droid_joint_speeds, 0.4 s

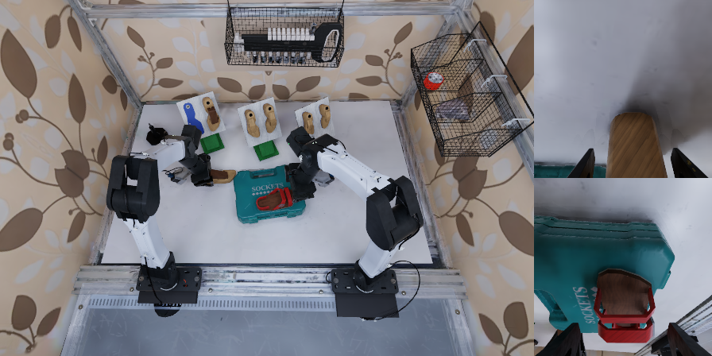R joints 32 101 78 -61 -16 109, 267 -85 120, -6 30 -95, -97 -24 -1, 74. L joints -8 113 73 -45 13 -112, 363 218 29, 5 -24 -97, 97 23 0, 62. Camera -122 -27 947, 47 3 -88, 1 -100 -2

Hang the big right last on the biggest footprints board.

[0.00, 0.00, 0.00, 0.00, 0.00, 0.00, 0.22, 0.00, 0.00, 0.00, 0.00, 0.00, 0.00, 0.39]
